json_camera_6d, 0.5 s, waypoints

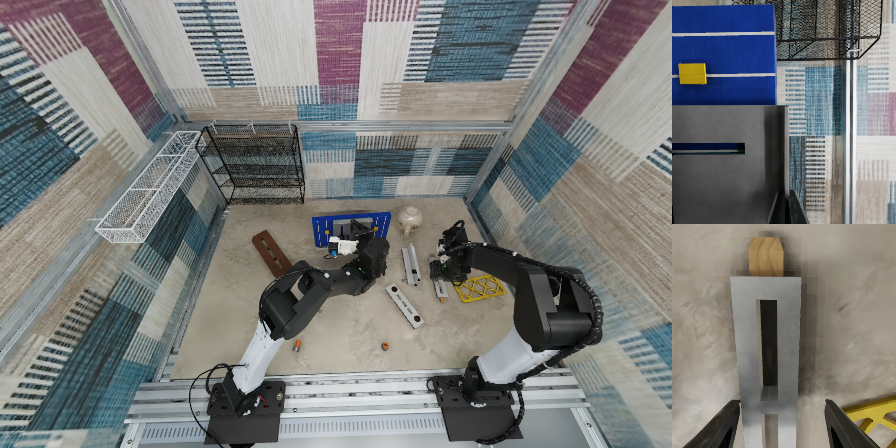R 378 190 843, 7 46 89, 100 2 -9, 59. L 59 -3 798, -33 -72 61, 0 -64 -77, 3. Camera 799, -1 -63 -77
{"right": {"position": [0.378, 0.190, 0.843], "rotation": [0.055, -0.888, 0.456, 0.996, 0.017, -0.087], "gripper": 0.059}, "left": {"position": [0.059, -0.003, 0.798], "rotation": [-0.944, 0.253, -0.209, -0.003, -0.644, -0.765], "gripper": 0.003}}

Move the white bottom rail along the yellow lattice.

{"right": {"position": [0.373, 0.163, 0.817], "rotation": [0.052, -0.903, 0.426, 0.998, 0.028, -0.064], "gripper": 0.060}, "left": {"position": [0.059, -0.002, 0.799], "rotation": [-0.944, 0.255, -0.208, -0.006, -0.646, -0.763], "gripper": 0.000}}
